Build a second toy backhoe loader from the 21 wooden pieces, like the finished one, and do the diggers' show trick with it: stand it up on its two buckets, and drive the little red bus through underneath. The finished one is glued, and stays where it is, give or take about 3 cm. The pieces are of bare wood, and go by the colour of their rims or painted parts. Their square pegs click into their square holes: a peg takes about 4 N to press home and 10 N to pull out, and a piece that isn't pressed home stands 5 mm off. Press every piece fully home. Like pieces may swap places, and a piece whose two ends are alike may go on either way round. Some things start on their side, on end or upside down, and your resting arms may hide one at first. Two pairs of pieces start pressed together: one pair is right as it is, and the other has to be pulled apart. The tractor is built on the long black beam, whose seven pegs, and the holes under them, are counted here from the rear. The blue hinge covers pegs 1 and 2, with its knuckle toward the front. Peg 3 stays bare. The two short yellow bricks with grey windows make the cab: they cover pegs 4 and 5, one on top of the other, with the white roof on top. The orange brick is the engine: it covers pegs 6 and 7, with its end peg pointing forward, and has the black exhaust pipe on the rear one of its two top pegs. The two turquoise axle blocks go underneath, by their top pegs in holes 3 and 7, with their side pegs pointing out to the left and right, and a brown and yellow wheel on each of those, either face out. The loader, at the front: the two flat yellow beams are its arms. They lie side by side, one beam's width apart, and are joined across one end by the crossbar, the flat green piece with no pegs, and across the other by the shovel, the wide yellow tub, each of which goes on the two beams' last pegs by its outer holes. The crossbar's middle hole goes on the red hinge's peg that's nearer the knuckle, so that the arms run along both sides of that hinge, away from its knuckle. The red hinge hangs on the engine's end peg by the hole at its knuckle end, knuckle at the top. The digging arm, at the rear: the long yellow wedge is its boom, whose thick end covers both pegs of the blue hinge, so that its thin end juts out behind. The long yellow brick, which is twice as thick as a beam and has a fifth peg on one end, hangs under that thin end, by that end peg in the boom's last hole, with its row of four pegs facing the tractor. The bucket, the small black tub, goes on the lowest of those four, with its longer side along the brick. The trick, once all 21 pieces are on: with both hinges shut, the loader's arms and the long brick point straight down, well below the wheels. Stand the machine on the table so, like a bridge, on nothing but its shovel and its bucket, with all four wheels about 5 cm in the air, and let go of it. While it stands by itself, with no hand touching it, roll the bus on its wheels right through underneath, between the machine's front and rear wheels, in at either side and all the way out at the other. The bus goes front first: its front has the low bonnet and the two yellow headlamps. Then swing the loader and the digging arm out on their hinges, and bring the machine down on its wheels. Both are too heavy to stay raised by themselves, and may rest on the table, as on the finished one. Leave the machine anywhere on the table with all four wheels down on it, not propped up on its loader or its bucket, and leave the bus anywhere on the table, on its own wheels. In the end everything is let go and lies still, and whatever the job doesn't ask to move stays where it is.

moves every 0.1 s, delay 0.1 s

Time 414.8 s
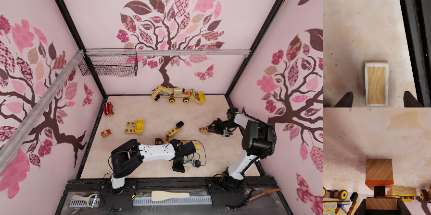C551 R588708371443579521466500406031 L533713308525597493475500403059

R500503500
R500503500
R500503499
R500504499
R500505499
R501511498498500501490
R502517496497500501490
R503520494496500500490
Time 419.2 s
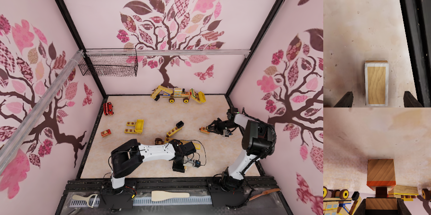C551 R588708372442578522465500406031 L533713308525597493475500403059

R501502500
R501502500
R502489504502500499490
R503476508505500499490
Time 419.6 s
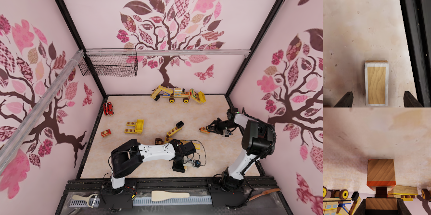C551 R588708372442579522465500406031 L533713308525597493475500403059

R501481505503500500490
R497487501502500502490
R494492496500500504490
R493492497501500505490
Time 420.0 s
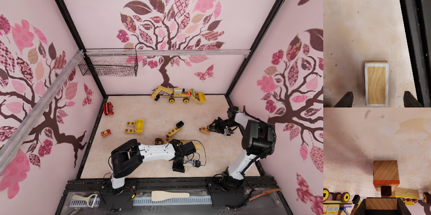C551 R590708372446582521465501406031 L533713308525597493475500403059

R496493497501500505490
R498494498501501505490
R499494498501501505490
R496494498501501505490
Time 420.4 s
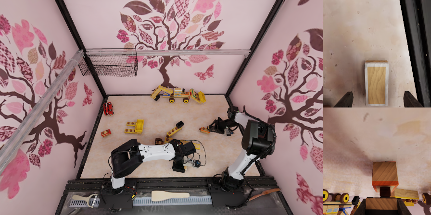C551 R590708372446582520465500406031 L533713308525597493475500403059

R494493498502500505490
R493493499502500505490
R492493498502499505490
R492494498502499505490
R492494498502499505490
R492494498501499505490
R491494498501499505490
R492494499501500505490
R492494498501500505490
R492494498501500505490
R492494498501500505490
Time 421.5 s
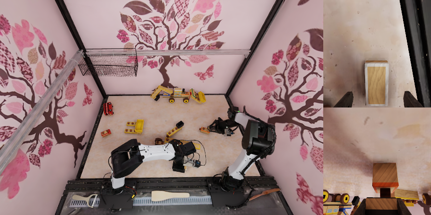C551 R590708372446582520465500406031 L533713308525597493475500403059

R493494499501500504490
R495494500502500503490
R497494501
R498494502
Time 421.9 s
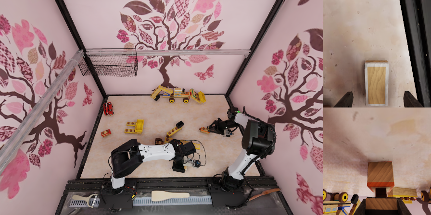C551 R589708371444580520465499406031 L533713308525597493475500403059

R499494503
R499495503
R500496502
R500498502
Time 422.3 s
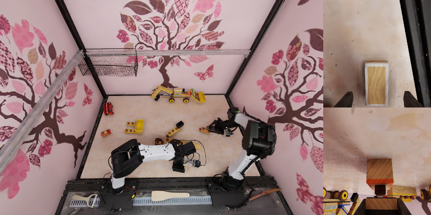C551 R589707371443580521466500406031 L533713308525597493475500403059

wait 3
R500500500
R499500500
R498501500
R498502500
R498502499
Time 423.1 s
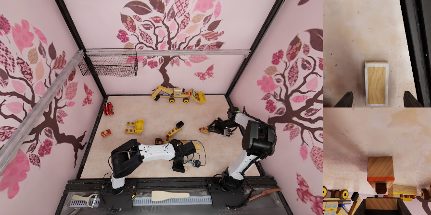C551 R588707371443579521465500406031 L533713308525597493475500403059

R499502499
R500502499
hold
hold
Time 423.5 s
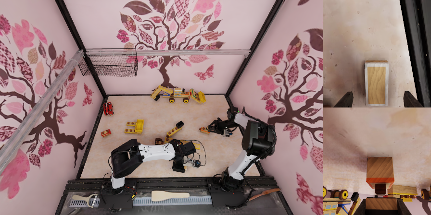C551 R588708371443579521465500406031 L533713308525597493475500403059

hold
R500501500
R500502500
hold
R500502500
R500502500
R500502500
R500503500
R500503499
R500503499
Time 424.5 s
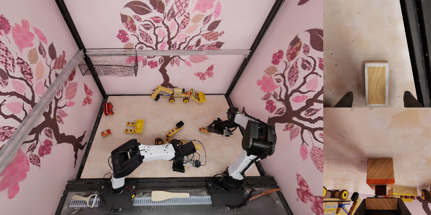C551 R588708371443579521465500406031 L533713308525597493475500403059

R500503499
R500503500
R500503500
R500503500
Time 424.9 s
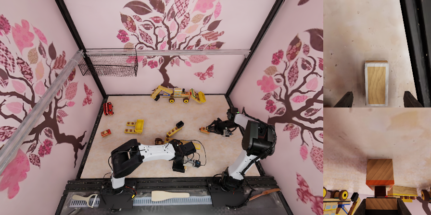C551 R588708371443579522465500406031 L533713308525597493475500403059

R500504499
R500505499
R500505499
R502511498498500500490
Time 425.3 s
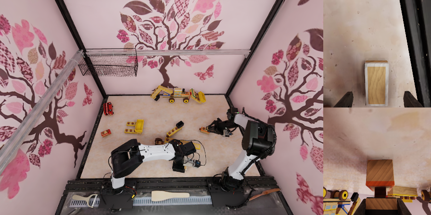C551 R588708371443579522465501406031 L533713308525597493475500403059

R504517497497500500490
R506520494496500499490
R508523491494500498490
R508524490494500496490
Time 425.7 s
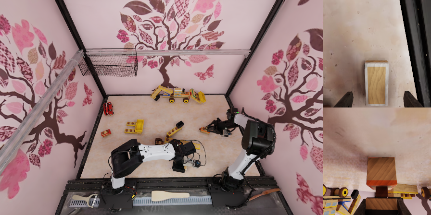C551 R587708372439576523465500406031 L533713308525597493475500403059

R508523489494500496490
R509523489494500494490
R509523490493500494490
R509524490493500493490
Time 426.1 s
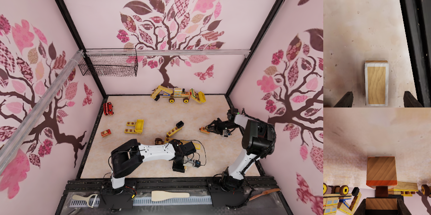C551 R587708372438575523465500406031 L533713308525597493475500403059

R510524489493500493490
R510524489493500493490
R509523490493500493490
R509524489493500493490
R509523489493500493490
R509521492494500492490
R509519493494499490490
R509521491493499489490
R508523489491499488490
R509521492492500486490
R510518495493500485490
R510521492492500486490
R510523489491500487490
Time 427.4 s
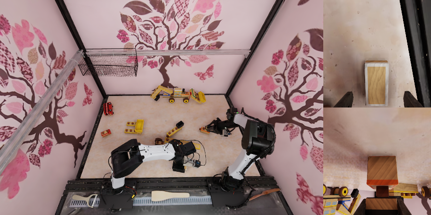C551 R586708372440577522466501406031 L533713308525597493475500403059

R511523489492500489490
R511523489492500489490
R510516493495500493490
R508510497499501497490
R508506497499501497490
R507503496498500497490
R507504496498500496490
R507504496498500496490
R507504497498500496490
R507504497498500496490
R507504497498500496490
R507504497498500496490
R507504497498500496490
R506504497498500497490
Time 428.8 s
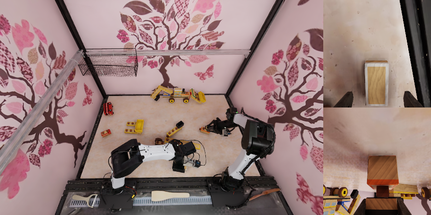C551 R586708372440577522466501406031 L533713308525597493475500403059

R505503497498501497490
R505503498
R504503499
R504503499
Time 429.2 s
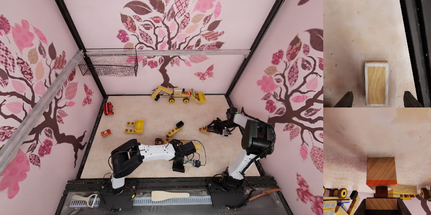C551 R587708372441578521466500406031 L533713308525597493475500403059

R503503499
R503503499
R502503499
R502503499
R502503499
R502502499
R502502499
R502502499
R502502499
R502503499
R502489504502500499490
R503476509505500499490
R501481505503500500490
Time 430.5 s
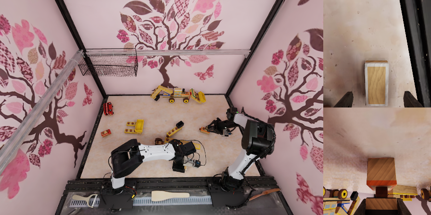C551 R588708372444580520466500406031 L533713308525597493475500403059

R497485503503500502490
R492489501503499505490
R491490501503499506490
R488490500502498505490
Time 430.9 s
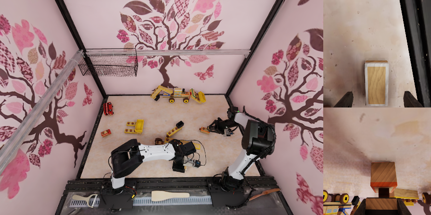C551 R590708372446582520465500406031 L533713308525597493475500403059

R485492499502496505490
R485492499502496505490
R488492499502497505490
R489492499502498505490
R490492499502498505490
R490492499502498505490
R490493499502498505490
R490493499502498505490
R490493499502498505490
R491493499502499505490
R491493499502499505490
R491493499502498505490
R491493499502498505490
R491493499502498505490
R491494499502499505490
R492494499502499504490
R493494500502499504490
R495494503502499503490
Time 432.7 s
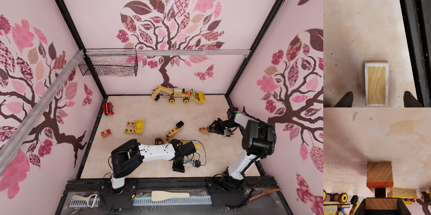C551 R589708371445581519466499406031 L533713308525597493475500403059

R496494503502499502490
R497494504502500502490
R498495504
R498495505
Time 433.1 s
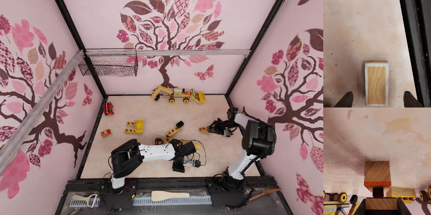C551 R589708370444580519466498406031 L533713308525597493475500403059

R499496504
R500496504
R500497504
R500497504
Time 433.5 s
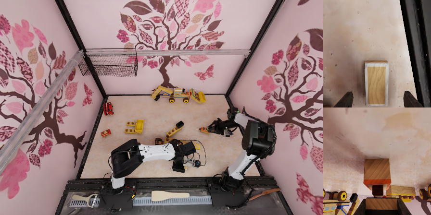C551 R588708370443580519466498406031 L533713308525597493475500403059

R500498504
R500498503
R500499503
R500499502
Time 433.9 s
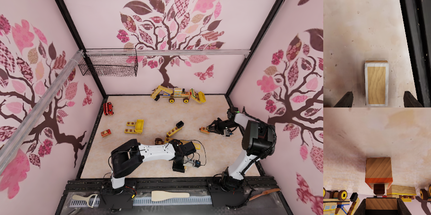C551 R588707371443580520466500406031 L533713308525597493475500403059

R501499502
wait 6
R500500499
R500501499
R500503499
R500503499
R500503498
R500503498
R500503497
R500503497
R500504497
R500504497
R500504497
R499505497
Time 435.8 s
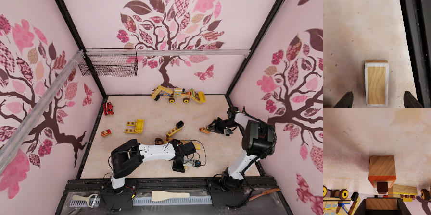C551 R588707372443580521466500406031 L533713308525597493475500403059

R500505497
R500504498
R500503499
R500503499
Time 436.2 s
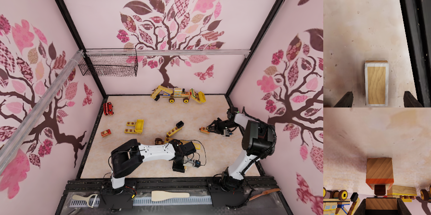C551 R588708371443580521466500406031 L533713308525597493475500403059

R500503499
R500503499
R500503500
R500503500
R500503500
R500504499
R500504499
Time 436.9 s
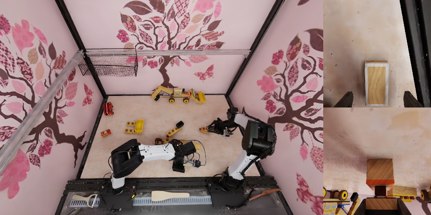C551 R588708371443580521466500406031 L533713308525597493475500403059

R500505499
R500505500
R502510498
R503517497498501500490
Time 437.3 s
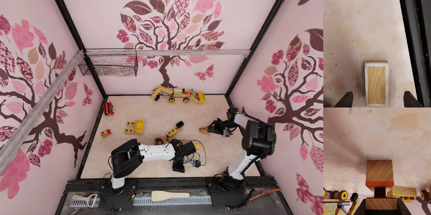C551 R588708371443579521466500406031 L533713308525597493475500403059

R504520494496501500490
R505523491494500499490
R506523490494500497490
R506523490494500496490
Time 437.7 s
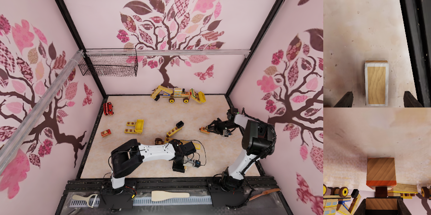C551 R587708372439576523465500406031 L533713308525597493475500403059

R506523490494500495490
R507523490493500494490
R507523490493500494490
R507523490493500494490
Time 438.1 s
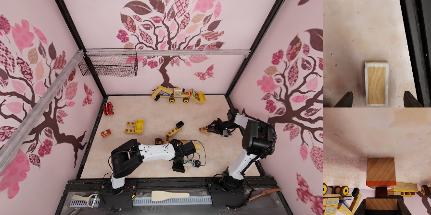C551 R587708372439575523465500406031 L533713308525597493475500403059

R507523490493500494490
R507523490493500494490
R507523490493500494490
R507523490493500494490
R507521492494499492490
R506518494494499491490
R506520492493499490490
R506523489491499489490
R507520492492499487490
R508518495493500486490
R508520492492500486490
R508523489492500488490
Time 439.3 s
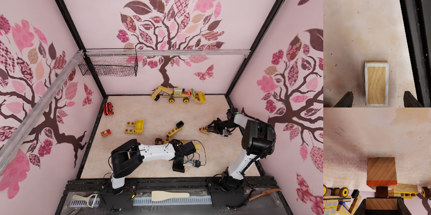C551 R587708372440577522465500406031 L533713308525597493475500403059

R508522489492499489490
R508522489492499490490
R507516493496499494490
R505509498499500498490
R505506497
R504503496
R503504496498499497490
R504504497499499497490
R504504497499499497490
R504504497499499497490
R504504497499499497490
R504504497499499497490
R504504497499499497490
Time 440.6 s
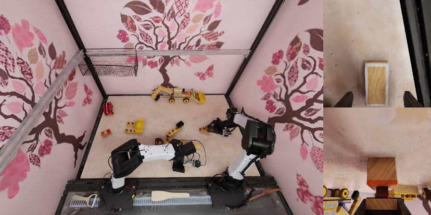C551 R587708372441578522465500406031 L533713308525597493475500403059

R504503497499499497490
R503503497
R503503497
R503503498
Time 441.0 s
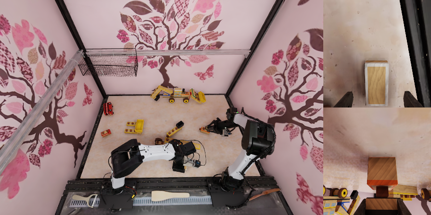C551 R587708372441578522466501406031 L533713308525597493475500403059

R503503498
R503503498
R503503498
R502503498
R502502498
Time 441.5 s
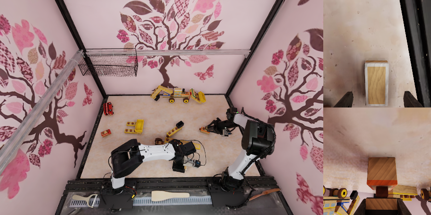C551 R587708372441578522467501406031 L533713308525597493475500403059

R502502498
R502502498
R502502499
R502502499
R502502499
R501502499
R501502499
R501502499
R501502499
R501502499
R502489504502501499490
R502476508505500499490
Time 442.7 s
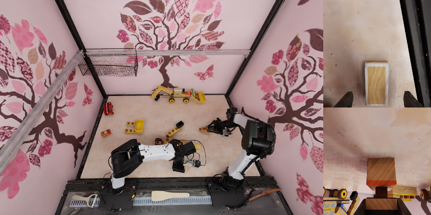C551 R587708372442579521466501406031 L533713308525597493475500403059

R501481505503500500490
R498485504503500502490
R494487504504500505490
R492486506505500506490
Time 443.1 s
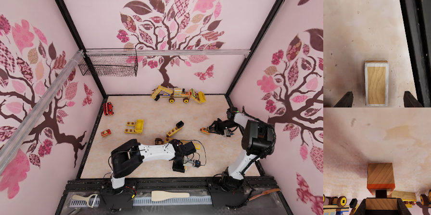C551 R590709370448583517466498406031 L533713308525597493475500403059

R489487506505499507490
R486488506505497507490
R485488506505497507490
R487487507506498507490
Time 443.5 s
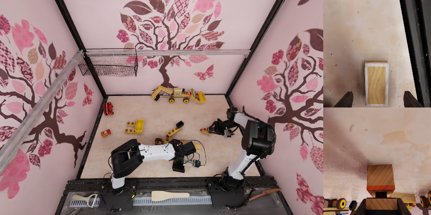C551 R590710369448584516466497406031 L533713308525597493475500403059

R489487508506499508490
R490487508506499508490
R490488508506499508490
R489488508506499508490
R489488508506499508490
R490488508506500508490
R490488508506500508490
R490488508506500508490
R490489508506500508490
R491489508505500507490
R492489507505500506490
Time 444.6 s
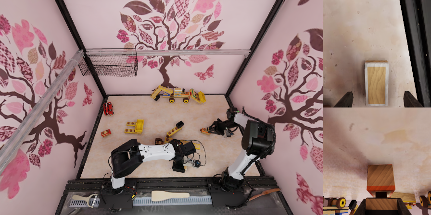C551 R589709370447583518466498406031 L533713308525597493475500403059

R493490506504500505490
R495491504503500504490
R497493503
R499495501
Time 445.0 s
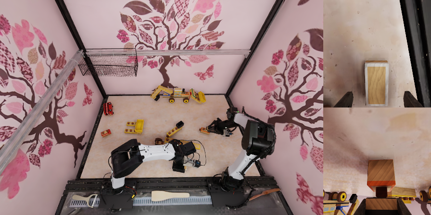C551 R588708371443580520467499406031 L533713308525597493475500403059

R500497501
R501498501
hold
hold
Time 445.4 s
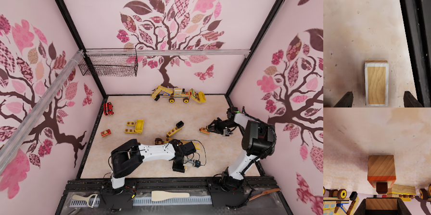C551 R588707371443579521466500406031 L533713308525597493475500403059

hold
R501500499
R501500498
R502501498
R502502498
R502503497
R502503497
R501504497
R501504497
R501504497
R501504497
R501503498
R501503499
R501502500
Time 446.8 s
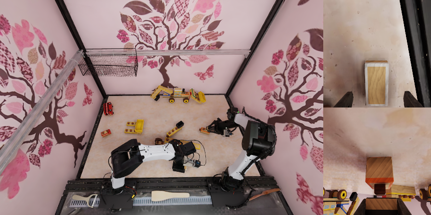C551 R588708370442579520466500406031 L533713308525597493475500403059

R501502500
R501502500
R501503500
R501503500
R500503500
R500503499
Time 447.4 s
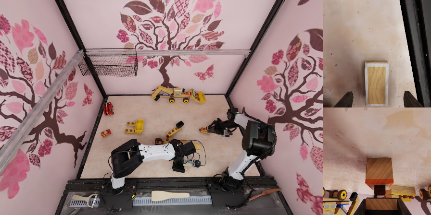C551 R588708371443579521466500406031 L533713308525597493475500403059

R500504499
R500504499
R500503500
R500503500
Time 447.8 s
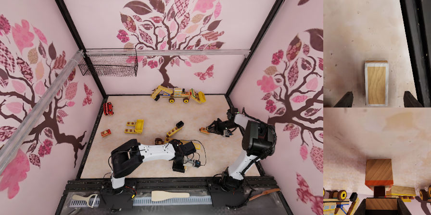C551 R588708370443579521466500406031 L533713308525597493475500403059

R500504500
R500504500
R500505499
R501511497498500500490
R502518496497500500490
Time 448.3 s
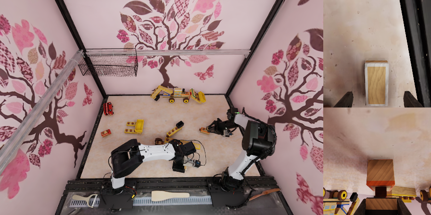C551 R588708371443579521466501406031 L533713308525597493475500403059

R503520494496500500490
R504523492495500499490
R503523492494500498490
R503523492494500497490
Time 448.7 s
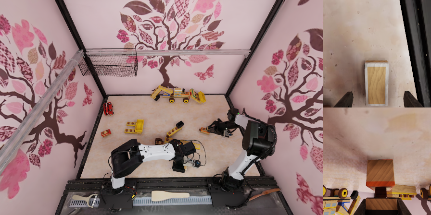C551 R588708371441577522465501406031 L533713308525597493475500403059

R503523492494500497490
R503523492494500497490
R503523492494499497490
R503523492494499496490
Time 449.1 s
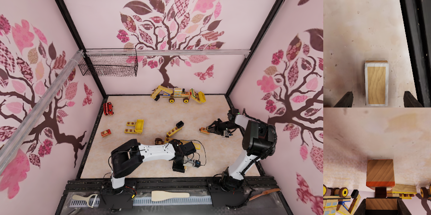C551 R588708371440577523465501406031 L533713308525597493475500403059

R503523492494499496490
R503523492493499496490
R503523492493500496490
R503523492493500496490
R503520494494499494490
R503518496494499493490
R503520494493500492490
R504523492491500491490
R504520494492500489490
R505518496493500487490
R505520494492500488490
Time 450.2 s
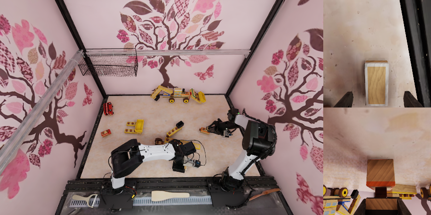C551 R588708371441578522466501406031 L533713308525597493475500403059

R505523491491500490490
R505522490491500491490
R505522490491500492490
R504516495495500496490
R502509500498500499490
R502506500
R501503499498500500490
R501504498
R501504499
R501504499
R501504499
R501504499
R501504500
R501504500
R501503499
R501503499
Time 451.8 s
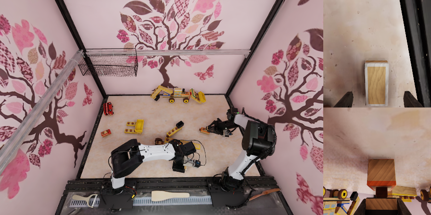C551 R588708371442579522466501406031 L533713308525597493475500403059

R501503500
R501503500
R501503500
R500503500
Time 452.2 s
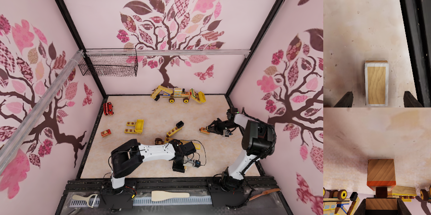C551 R588708371442579521466500406031 L533713308525597493475500403059

R500502500
R500502499
R500502499
R500502499
R502500502500500499490
R503497505501499499490
R503499503
R502501500500499499490
R502502497
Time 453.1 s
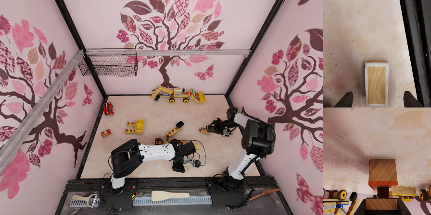C551 R588708371442579520467500406031 L533713308525597493475500403059

R502502497
R502502497
R503502497
R503502497
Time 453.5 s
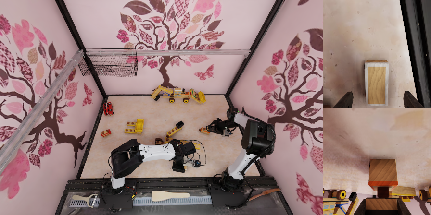C551 R588708371442579520468500405031 L533713308525597493475500403059

R503502497
R504502497
R504503497
R504503497
